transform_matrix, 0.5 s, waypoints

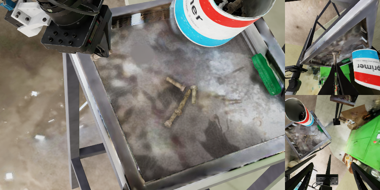R 276 -270 302, 48 0 -88, 2 -100 1, 95. L 367 112 115, 11 -43 -90, 99 -3 13, 7. Camera -7 16 692, 49 3 -87, 27 -96 12
right matrix: 0.879 0.019 0.476 0.276 0.022 -1.000 -0.001 -0.270 0.476 0.011 -0.879 0.302; gripper: 0.095
left matrix: 0.085 0.991 0.107 0.367 0.902 -0.030 -0.430 0.112 -0.423 0.133 -0.896 0.115; gripper: 0.007

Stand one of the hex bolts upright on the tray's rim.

right matrix: 0.879 0.019 0.476 0.276 0.022 -1.000 0.000 -0.270 0.476 0.011 -0.879 0.302
left matrix: -0.135 0.977 0.162 0.344 0.529 0.210 -0.822 0.108 -0.838 -0.026 -0.545 0.123; gripper: 0.000
